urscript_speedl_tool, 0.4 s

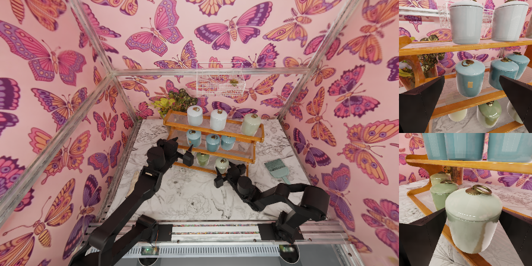R 121 706 342, -46 18 87, 89 0 46, 71. L -81 541 383, 49 16 86, 87 0 -50, 86. Camera 800, -1 77 63, 100 1 0

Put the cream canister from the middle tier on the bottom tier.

speedl(in_tool([-0.003, 0.014, 0.030, -0.07, 0.02, 0.02]), a=5) # right
rq_move(82) # right
speedl(in_tool([0.000, 0.000, 0.000, 0.00, 0.00, 0.00]), a=5) # left
rq_move(0) # left
